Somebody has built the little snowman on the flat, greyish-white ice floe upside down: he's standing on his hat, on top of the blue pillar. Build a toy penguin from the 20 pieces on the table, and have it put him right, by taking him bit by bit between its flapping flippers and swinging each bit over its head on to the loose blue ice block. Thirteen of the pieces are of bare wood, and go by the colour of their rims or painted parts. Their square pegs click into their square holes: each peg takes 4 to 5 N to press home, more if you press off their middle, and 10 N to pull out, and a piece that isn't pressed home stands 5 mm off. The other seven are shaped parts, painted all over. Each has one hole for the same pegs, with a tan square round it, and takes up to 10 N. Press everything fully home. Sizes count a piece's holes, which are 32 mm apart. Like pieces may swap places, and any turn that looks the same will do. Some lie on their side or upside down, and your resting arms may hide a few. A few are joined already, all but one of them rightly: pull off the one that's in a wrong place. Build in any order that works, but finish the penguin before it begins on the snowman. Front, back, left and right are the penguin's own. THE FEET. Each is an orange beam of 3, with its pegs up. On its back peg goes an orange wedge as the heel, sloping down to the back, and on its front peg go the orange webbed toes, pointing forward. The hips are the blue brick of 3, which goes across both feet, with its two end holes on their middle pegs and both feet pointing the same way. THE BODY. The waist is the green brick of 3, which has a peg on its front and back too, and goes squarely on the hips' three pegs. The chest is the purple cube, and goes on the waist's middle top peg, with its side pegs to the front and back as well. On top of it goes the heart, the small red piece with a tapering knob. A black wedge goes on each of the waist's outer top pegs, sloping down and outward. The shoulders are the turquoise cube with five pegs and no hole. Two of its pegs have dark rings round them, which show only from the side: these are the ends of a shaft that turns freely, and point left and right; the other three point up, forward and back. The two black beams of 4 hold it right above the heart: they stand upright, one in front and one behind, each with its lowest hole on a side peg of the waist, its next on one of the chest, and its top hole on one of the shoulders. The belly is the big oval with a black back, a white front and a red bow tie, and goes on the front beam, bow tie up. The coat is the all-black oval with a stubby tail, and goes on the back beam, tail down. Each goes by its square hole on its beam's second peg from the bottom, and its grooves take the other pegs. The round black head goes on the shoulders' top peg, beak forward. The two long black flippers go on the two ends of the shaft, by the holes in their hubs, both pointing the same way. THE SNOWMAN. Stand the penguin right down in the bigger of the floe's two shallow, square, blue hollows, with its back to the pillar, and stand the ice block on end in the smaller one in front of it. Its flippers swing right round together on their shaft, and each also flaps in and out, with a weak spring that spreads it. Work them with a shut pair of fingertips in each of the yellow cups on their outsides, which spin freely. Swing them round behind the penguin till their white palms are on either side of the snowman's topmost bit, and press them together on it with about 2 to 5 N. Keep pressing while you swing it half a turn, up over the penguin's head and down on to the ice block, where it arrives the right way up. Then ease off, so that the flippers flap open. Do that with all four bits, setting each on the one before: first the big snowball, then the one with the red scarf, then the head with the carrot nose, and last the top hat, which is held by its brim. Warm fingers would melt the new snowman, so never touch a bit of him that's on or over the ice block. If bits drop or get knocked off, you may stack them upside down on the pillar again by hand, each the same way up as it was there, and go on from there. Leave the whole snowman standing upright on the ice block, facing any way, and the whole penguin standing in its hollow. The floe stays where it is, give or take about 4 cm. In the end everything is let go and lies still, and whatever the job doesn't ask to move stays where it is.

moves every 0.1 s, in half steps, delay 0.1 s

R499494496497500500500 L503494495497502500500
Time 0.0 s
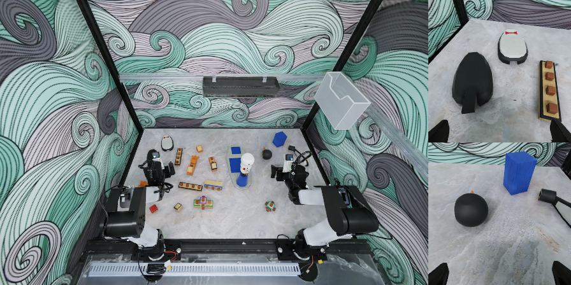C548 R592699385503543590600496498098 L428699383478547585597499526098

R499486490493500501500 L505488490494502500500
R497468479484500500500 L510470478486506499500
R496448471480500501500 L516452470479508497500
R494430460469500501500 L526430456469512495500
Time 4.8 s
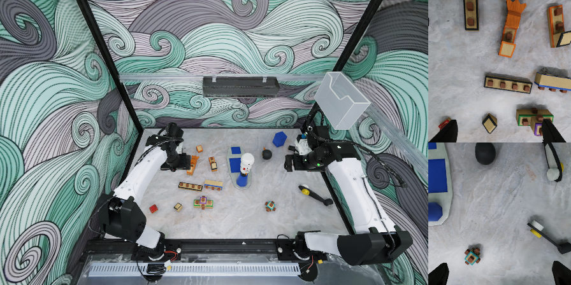C548 R589658356502592539600498501098 L461671362505597524600494503080

L542532540496486498500
L541532538496486498492
L544532539496484498492
L556538547493484498500
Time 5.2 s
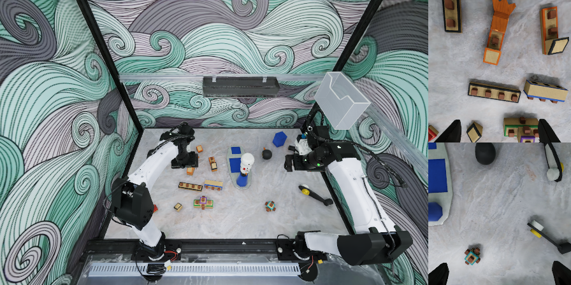C548 R589658356502592539600498501098 L468677367505598519600494506074

L543534537493486498500
L543536534492486499492
L546534534492486499492
L558540540490486501500
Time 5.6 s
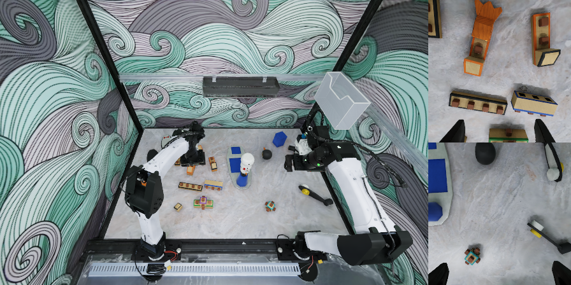C548 R589658356502592539600498501098 L477683374505599515599493510065

L541538523489488502500
L540542521487486503493
L540540521485486505493
L548542528485486505500
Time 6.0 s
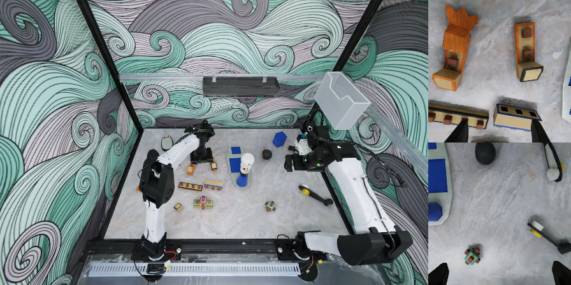C548 R589658356502592539600498501098 L487688381506599511599493513058

L537542515485488505500
L525538505485488507500
L518530503487488506500
L518526506490488506500
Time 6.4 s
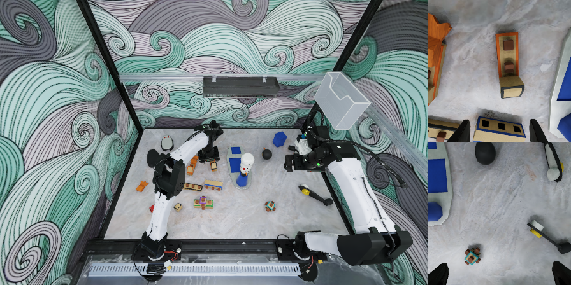C548 R589658356502592539600498501098 L495694386505600507598494517057

L514526501488490508500
L507526496488492508500
L503524495488492508500
L499522493488492508500
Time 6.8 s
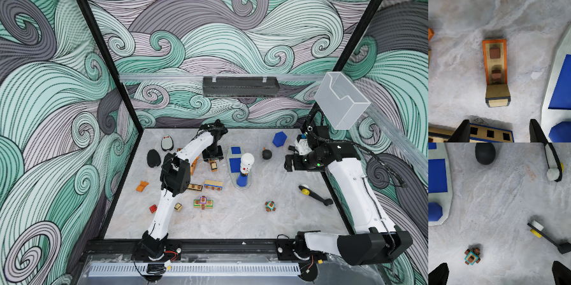C548 R589658356502592539600498501098 L499696389504600505598495519057

L502520493490492506500
L503522495490494506500
L502522493490494506500
L498520491490494506500
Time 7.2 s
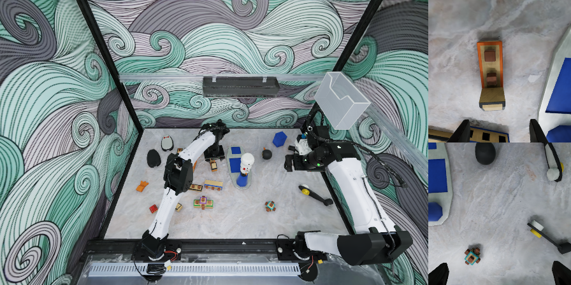C548 R589658356502592539600498501098 L501697390504600504598496520057

L494518487491494508500
L491514487492494507500
L491512489494496505500
L491512489494496505500
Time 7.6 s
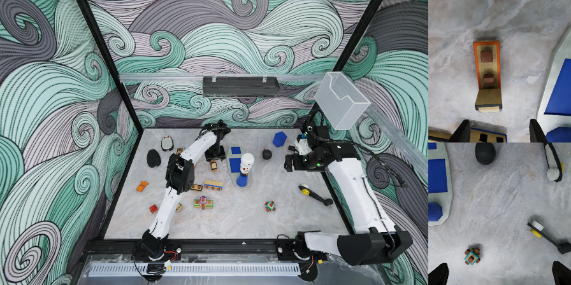C548 R589658356502592539600498501098 L502698390503600502598496521057

L491512489494496505500
L489512491494496505500
L491512489494496505500
L491512489494496505500
L491512489494496505500
L489512491494496505500
L489512491494496505500
L492512491494496505500
L489520491494496505500
L488528492494496505500
L487540491494498505500
L488544495494498505500
L490536501
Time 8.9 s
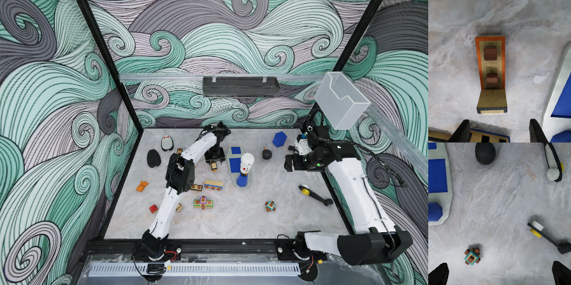C548 R589658356502592539600498501098 L501702388501600499598499521057

L494526505
L494532502
L493532498
L494528500
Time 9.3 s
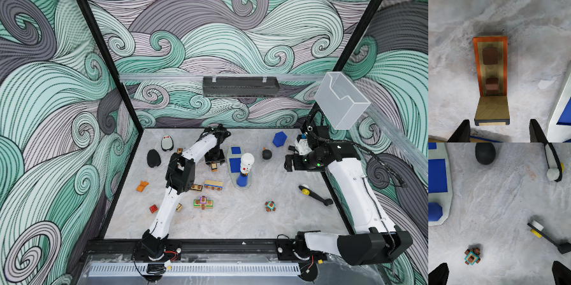C548 R589658356502592539600498501098 L501705388501600499598499521057

L493526501
L494524502
L493524501
L493518501
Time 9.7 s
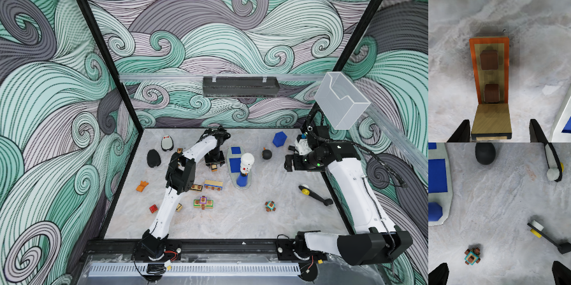C548 R589658356502592539600498501098 L501708388501600499598499521057

L493514498
L493512498
L493510498
L492510499
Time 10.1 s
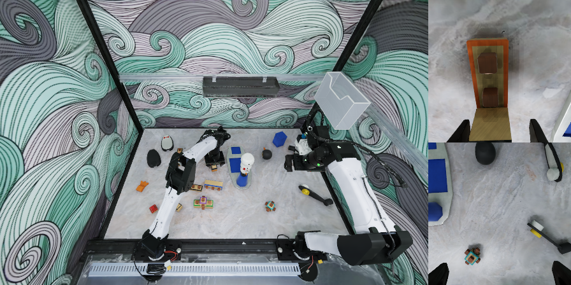C548 R589658356502592539600498501098 L501709388501600499598499521057

L493508498
L493508498
L493508498
L492508499
L492508499
L493508498
L493508498
L493508498
L493508498
L489512496
L486514496
L489510499
L492498507
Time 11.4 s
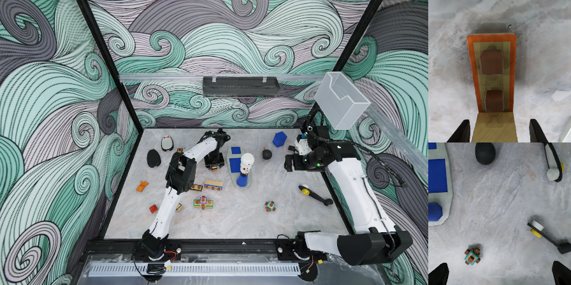C548 R589658356502592539600498501098 L500711387500600497598501521057

L498488510
L499484508
L499484508
L499484508
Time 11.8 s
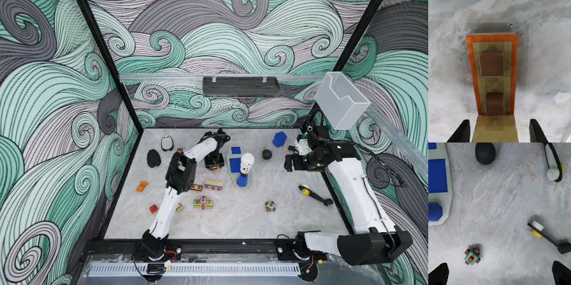C548 R589658356502592539600498501098 L500712387500600497598500521057

L497488505
L495490504
L494490502
L494492502
L494492502
L494492502
L496492501
L496492501
L494492502
L494492502
L496492501
L491488502
L490486504
L491486502
L491486502
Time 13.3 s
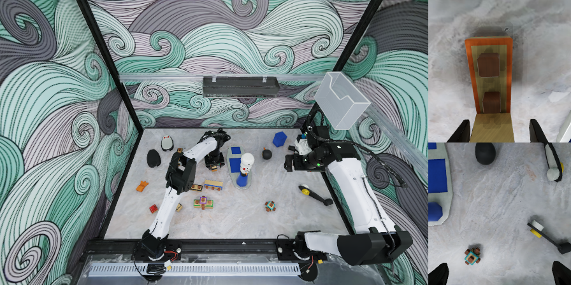C548 R589658356502592539600498501098 L501711388501600498598500521057

L493490504
L495492504
L497492503
L495492504
L495492504
L495492504
L495492504
L494494502
L494494502
L494494502
L496494501
L494494502
L494494502
L494494502
L494494502
R497502497503496500500 L494494502501498502460
R495502497504494502500 L494494502501498502460
R485504495510484505500 L497482503501500502462
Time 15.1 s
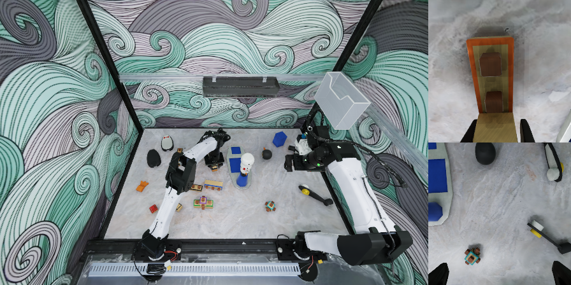C548 R589658356501592539600498501098 L501711388501600498598500521035

R478506493514476507500 L497470503500500500470
R470508489520466511500 L497454503502500499470
R462506490525460513500 L496448498502502499470
R458506494529456512493 L495450488502508496490
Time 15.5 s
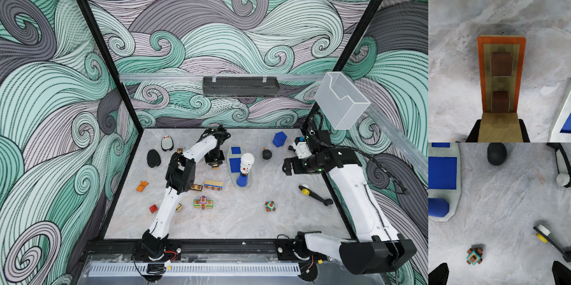C548 R586659354494590544599501511098 L501707389501600500598499521031

R456504498532454512493 L496448483505512490490
R456502501535452512494 L499442477510522481490
R456502501535452512500 L505432475518530471490
R455500500537452513500 L514430483525538465490
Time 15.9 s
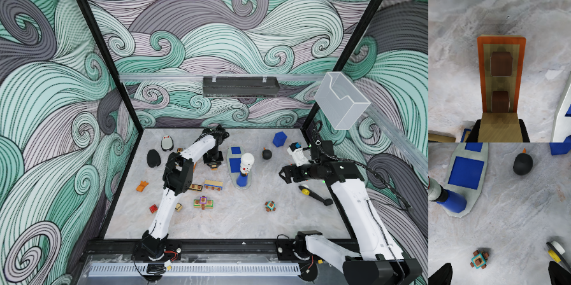C548 R581662352479583551595505532090 L499703384503600498599498516031

R453498501539450511500 L522432489530542461490
R453496498540452510494 L528440492533544458490
R455494500542452509494 L526444491534544460490
R453496498542452509495 L526446491535544461490
